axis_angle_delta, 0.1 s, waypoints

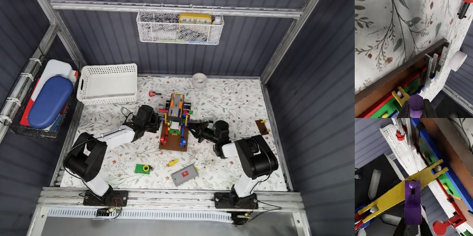R 344 -86 92, 51 83 -24, -52 8 -85, 15. L 392 75 76, 62 -40 -68, 72 -7 70, 16. Camera -100 -15 981, 48 -1 -88, 2 -100 2

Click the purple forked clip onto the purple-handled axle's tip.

right position: 0.6 0.0 -0.4; rotation: 0.30 -0.66 0.69 0.5; gripper: 0.0
left position: 0.0 0.0 -0.1; rotation: -0.74 0.33 -0.58 0.2; gripper: 0.0
